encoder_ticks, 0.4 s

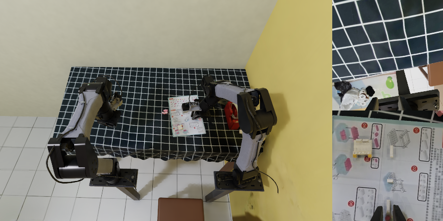R joints 19 112 73 -49 -27 -84, 311 -91 32, -11 45 -89, 97 23 -1, 13. L joints 3 74 63 -78 1 18, 201 293 137, -1 0 -100, -25 -97 0, 25. Camera -174 30 879, 52 2 -85, 3 -100 -1
2259,3319,2880,1493,1744,1089,13,2077,2895,2762,1160,2056,2248,25

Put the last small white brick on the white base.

2257,3321,2860,1516,1746,1090,14,2077,2895,2762,1160,2056,2248,26
